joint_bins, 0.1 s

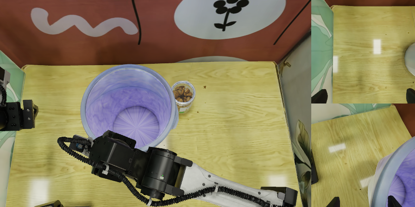R joints 71 104 110 -54 5 -3, 174 140 290, 31 60 -74, 93 -35 11, 57. L joints 14 78 98 -83 7 11, 278 358 310, 46 -2 -89, 1 -100 2, 94. Camera 64 4 981, 32 0 -95, -1 -100 0

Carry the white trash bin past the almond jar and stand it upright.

128 128 128 128 128 128 151 128 128 128 128 128 128 255
